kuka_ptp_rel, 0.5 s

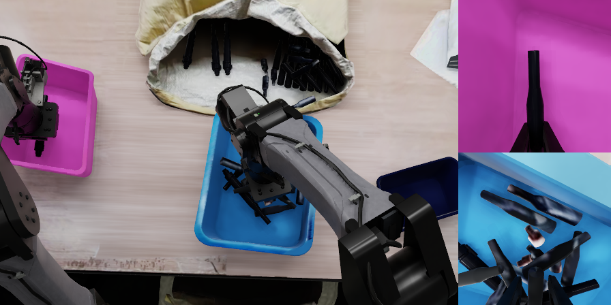R joints 40 119 91 -64 7 105, 307 1 48, 4 -11 -99, -91 -41 1, 29. L joints 32 114 77 -37 -2 22, 354 464 27, 20 18 -96, 18 -97 -14, 15. Camera 54 29 812, 37 6 -93, 16 -99 0

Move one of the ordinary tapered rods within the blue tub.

R: PTP_REL {A1 0.09, A2 0.07, A3 -0.14, A4 0.12, A5 -0.15, A6 0.09}
R: GRIP(0.0)
L: PTP_REL {A1 0.02, A2 -0.03, A3 -0.01, A4 0.07, A5 0.17, A6 -0.14}
L: GRIP(29.6)
